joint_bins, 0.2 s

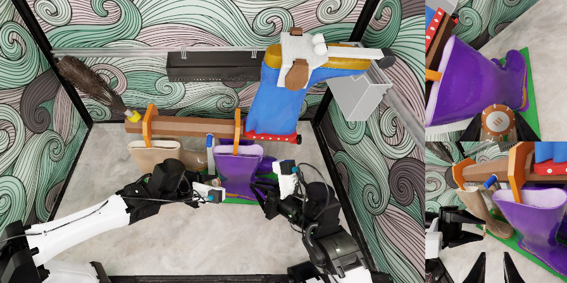R joints 16 31 43 -30 -25 15, 205 -168 299, 71 66 -26, 55 -74 -38, 21. L joints -53 78 59 -8 8 57, 249 -50 237, 44 -77 -46, -71 2 -70, 38. Camera -127 -56 888, 64 1 -77, 0 -100 -1

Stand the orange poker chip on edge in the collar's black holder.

128 128 128 128 128 128 56 125 135 135 137 132 137 97
